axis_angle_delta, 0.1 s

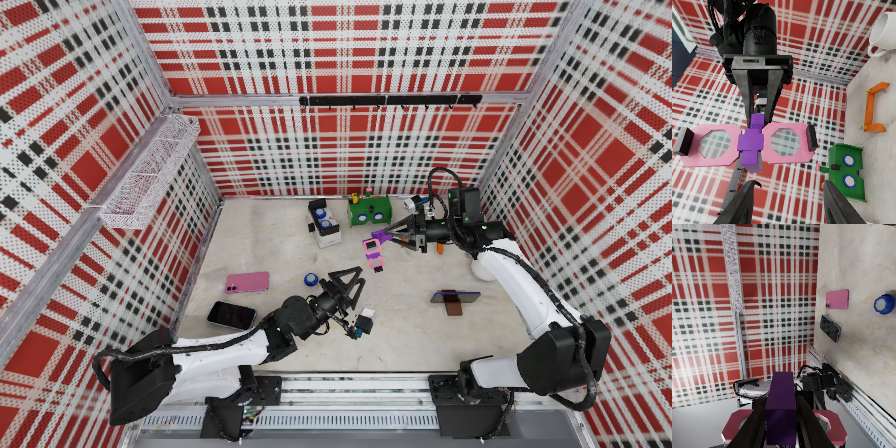R 298 -85 330, 11 96 -26, -1 -26 -97, 18. L 205 -4 279, 64 -76 12, -7 -21 -98, 50. Camera -122 51 885, 63 0 -77, 0 -100 0

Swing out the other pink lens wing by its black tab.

right position: -2.2 -5.8 -5.2; rotation: -1.00 0.00 0.04 20.3; gripper: 0.3
left position: -0.5 0.1 -1.3; rotation: 0.91 0.30 -0.28 1.7; gripper: 5.0
